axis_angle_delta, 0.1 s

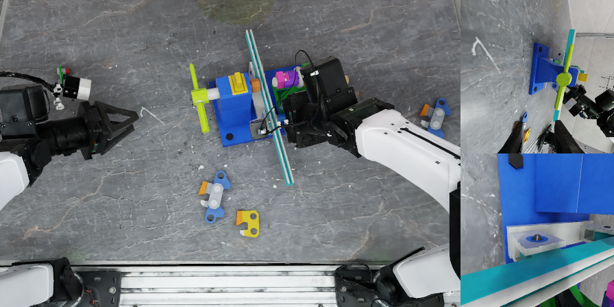R 336 -122 61, 41 33 -85, 85 19 48, 37. L 300 188 117, 41 -78 -47, 22 -42 88, 33. Camera 3 6 815, 32 -1 -95, -1 -100 1

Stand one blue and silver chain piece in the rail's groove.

right position: -2.0 -0.9 4.0; rotation: 0.17 0.06 -0.98 2.4; gripper: 6.9
left position: 0.0 0.0 0.0; gripper: 3.4
